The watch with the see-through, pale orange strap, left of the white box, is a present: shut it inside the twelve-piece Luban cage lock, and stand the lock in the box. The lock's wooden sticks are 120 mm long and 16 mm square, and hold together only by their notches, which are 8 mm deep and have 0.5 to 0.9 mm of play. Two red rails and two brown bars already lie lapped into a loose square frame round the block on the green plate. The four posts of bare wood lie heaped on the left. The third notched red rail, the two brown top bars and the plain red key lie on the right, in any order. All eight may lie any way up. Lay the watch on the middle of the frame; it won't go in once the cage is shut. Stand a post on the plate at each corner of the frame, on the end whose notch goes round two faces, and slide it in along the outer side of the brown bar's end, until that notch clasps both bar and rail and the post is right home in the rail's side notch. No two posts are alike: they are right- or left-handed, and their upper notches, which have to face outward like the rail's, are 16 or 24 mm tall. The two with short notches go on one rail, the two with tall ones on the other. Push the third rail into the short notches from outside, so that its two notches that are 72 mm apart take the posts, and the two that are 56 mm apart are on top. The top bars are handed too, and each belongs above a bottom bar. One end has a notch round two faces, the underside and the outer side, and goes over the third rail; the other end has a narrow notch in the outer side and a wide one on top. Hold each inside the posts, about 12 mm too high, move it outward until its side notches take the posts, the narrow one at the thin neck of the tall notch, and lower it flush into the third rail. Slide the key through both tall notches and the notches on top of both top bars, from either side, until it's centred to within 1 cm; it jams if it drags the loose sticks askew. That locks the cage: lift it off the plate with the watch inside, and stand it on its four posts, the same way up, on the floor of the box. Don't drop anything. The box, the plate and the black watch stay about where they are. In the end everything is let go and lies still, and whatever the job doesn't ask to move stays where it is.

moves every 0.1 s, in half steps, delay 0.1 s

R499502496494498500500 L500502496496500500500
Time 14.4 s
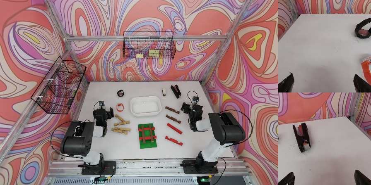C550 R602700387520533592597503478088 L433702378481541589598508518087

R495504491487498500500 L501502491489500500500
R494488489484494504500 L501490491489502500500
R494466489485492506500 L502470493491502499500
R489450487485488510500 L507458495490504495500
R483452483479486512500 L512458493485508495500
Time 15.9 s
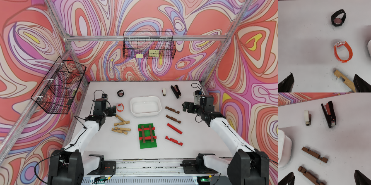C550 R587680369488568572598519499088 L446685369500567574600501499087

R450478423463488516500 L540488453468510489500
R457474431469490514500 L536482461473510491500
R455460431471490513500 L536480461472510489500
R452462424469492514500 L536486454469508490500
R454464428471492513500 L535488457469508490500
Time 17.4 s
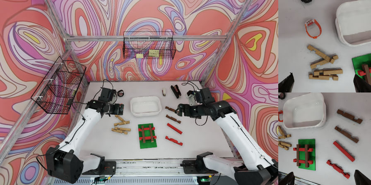C550 R565662344466585541594535505088 L463673358517587547598489484087

R498498488 L502498489493498498500
R498498490 L504496492
R496498491 L504494494
R497496493 L505492496
R498494494 L503494497
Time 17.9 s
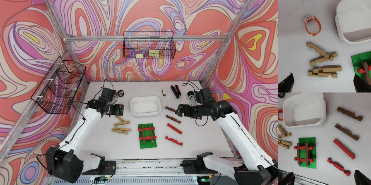C550 R565662342466586539593535504088 L464673356517588544598488485087

R497494499
R498494501
R498496501
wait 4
L495508510495490498493
L491514521490480497493
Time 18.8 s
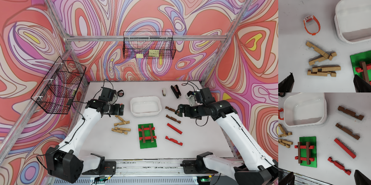C550 R564662342465586538593536504088 L464673356518588544598487486086

L490528536482470496500
L492536546477464496500
L489542551473460497500
L487546550473456497500
L482548549471454498500
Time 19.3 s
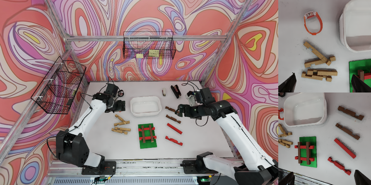C550 R564662342465586538593536504088 L465680363514593534599483503081

L480548548472454500500
L479550551471454502500
L478552549472454504500
L475552548471454507500
L472554545471454507500
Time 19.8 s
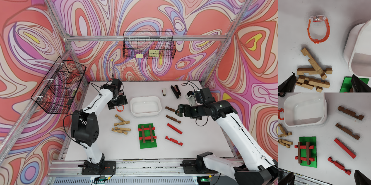C550 R564662342465586538593536504088 L465689376509597520594485531081

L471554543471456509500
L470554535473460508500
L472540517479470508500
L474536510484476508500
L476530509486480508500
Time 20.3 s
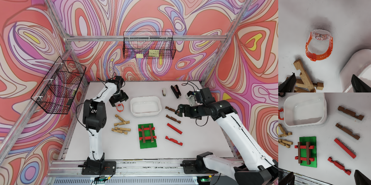C550 R564662342465586538593536504088 L464699386505599509585490552081

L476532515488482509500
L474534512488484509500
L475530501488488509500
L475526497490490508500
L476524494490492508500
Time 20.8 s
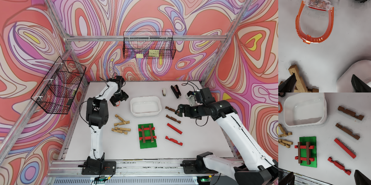C550 R564662342465586538593536504088 L464703390504600507581493558081

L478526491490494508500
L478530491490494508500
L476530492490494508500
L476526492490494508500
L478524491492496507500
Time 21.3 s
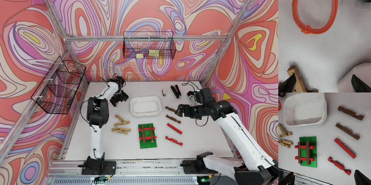C550 R564662342465586538593536504088 L464705390504600505580494560081

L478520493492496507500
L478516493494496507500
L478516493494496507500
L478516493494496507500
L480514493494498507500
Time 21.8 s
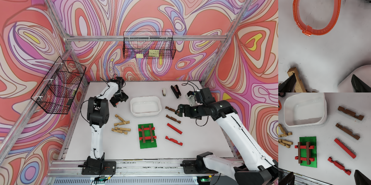C550 R564662342465586538593536504088 L463706390503600504579495561081

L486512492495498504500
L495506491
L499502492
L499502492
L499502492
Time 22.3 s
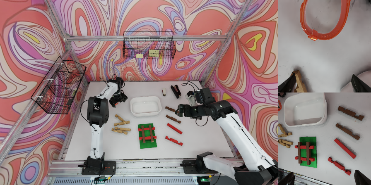C550 R564662342465585539593536504088 L461707390501600503579498562081

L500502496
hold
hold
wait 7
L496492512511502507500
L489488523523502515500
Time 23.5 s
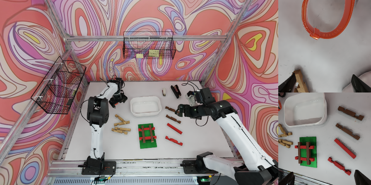C550 R564662342465585539593536504088 L461708389500600501579499562081

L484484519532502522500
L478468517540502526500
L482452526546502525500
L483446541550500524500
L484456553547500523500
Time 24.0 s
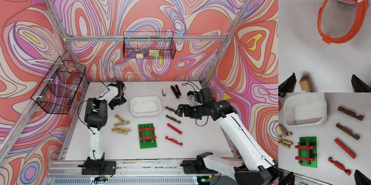C550 R564662342465585539593536504088 L456709388487598512579503561081

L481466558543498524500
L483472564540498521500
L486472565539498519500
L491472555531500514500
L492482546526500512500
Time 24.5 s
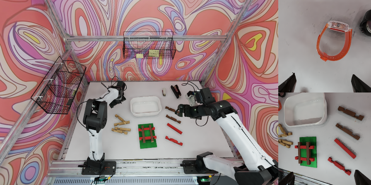C550 R564662342465585539593536504088 L453707395475592529578501562081

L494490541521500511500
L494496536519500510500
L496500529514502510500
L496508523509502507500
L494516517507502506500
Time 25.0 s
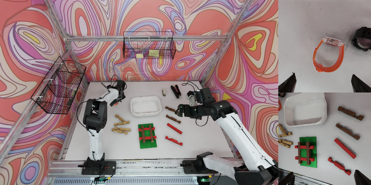C550 R564662342465585539593536504088 L451705400471588538577498564081

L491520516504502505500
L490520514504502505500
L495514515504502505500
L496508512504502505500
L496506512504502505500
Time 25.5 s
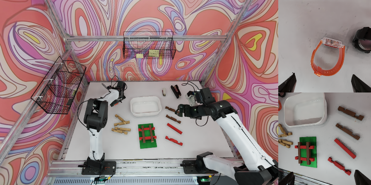C550 R564662342465585539593536504088 L451708400471588538577498564081

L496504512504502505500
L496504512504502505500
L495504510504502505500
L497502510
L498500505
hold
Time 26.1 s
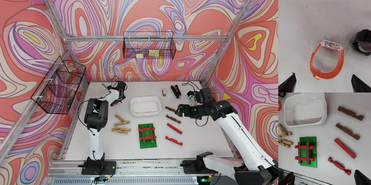C550 R564662342465585539593536504088 L451708402469587539577499563081

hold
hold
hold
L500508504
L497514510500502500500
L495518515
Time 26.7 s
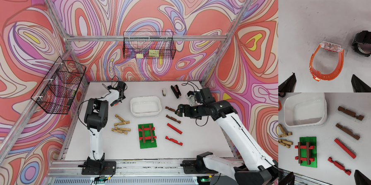C550 R564662342465585539593536504088 L451709402469586540578499563081

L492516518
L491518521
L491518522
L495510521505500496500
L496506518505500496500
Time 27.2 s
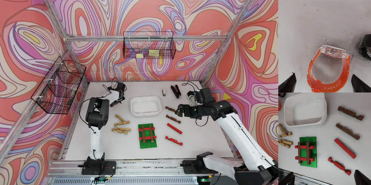C550 R564662342465585539593536504088 L449715404468587538578501562081

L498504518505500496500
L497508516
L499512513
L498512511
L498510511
